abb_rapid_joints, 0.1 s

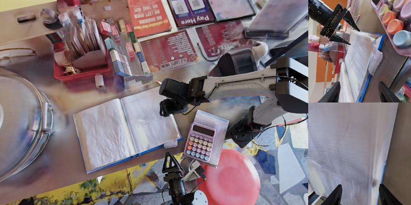R joints 38 101 56 -27 -12 58, 266 -150 176, 12 36 -92, -29 -88 -38, 60. L joints -96 121 54 28 -62 37, 108 -37 197, 85 -45 -29, -38 -12 -92, 61. Camera 154 4 910, 24 -18 -95, -62 -79 -1
T_ROB_R: MoveAbsJ [37.8,100.6,56.5,-27.1,-12.1,58.0], vmax, fine, tool0;
T_ROB_R: g_MoveTo 59.9;
T_ROB_L: MoveAbsJ [-95.6,121.1,53.6,28.1,-62.2,37.2], vmax, fine, tool0;
T_ROB_L: g_MoveTo 61.1;

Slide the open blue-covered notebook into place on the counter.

T_ROB_R: MoveAbsJ [37.6,101.5,56.0,-26.0,-12.0,57.8], vmax, fine, tool0;
T_ROB_R: g_MoveTo 60.0;
T_ROB_L: MoveAbsJ [-95.6,121.1,53.6,28.0,-62.2,37.2], vmax, fine, tool0;
T_ROB_L: g_MoveTo 61.7;
